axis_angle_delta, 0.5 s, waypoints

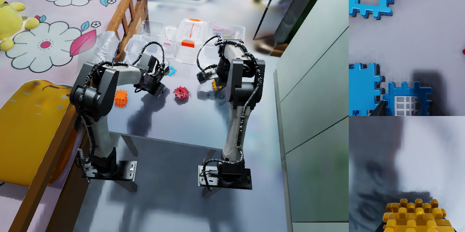R 437 -218 25, 0 0 -100, 98 19 0, 49. L 394 71 16, 34 -30 -89, -61 -79 4, 48. Camera -167 -38 828, 46 3 -89, 6 -100 0

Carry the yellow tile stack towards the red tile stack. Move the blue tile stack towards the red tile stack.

right position: 0.0 0.0 0.0; rotation: 0.16 0.40 -0.90 0.1; gripper: 3.8
left position: 3.3 2.7 1.2; rotation: 0.44 -0.27 -0.85 2.4; gripper: 4.2
